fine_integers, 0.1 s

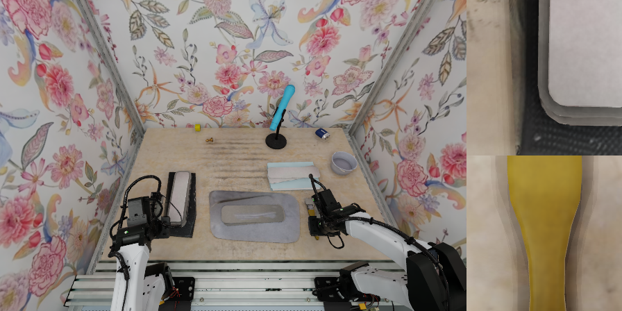R 202 -250 19, 25 -1 -97, -2 -100 0, 38. L 186 330 98, 49 2 -87, 3 -100 -1, 39. Camera -124 67 863, 64 1 -77, 0 -100 -1
20223,-24990,1934,31095,-379,3923,3780,18637,33043,9837,-30227,-464,-7986,3855

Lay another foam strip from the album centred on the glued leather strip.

20208,-24995,1904,31096,-426,3899,3874,18625,33063,9824,-30234,-434,-7994,3818
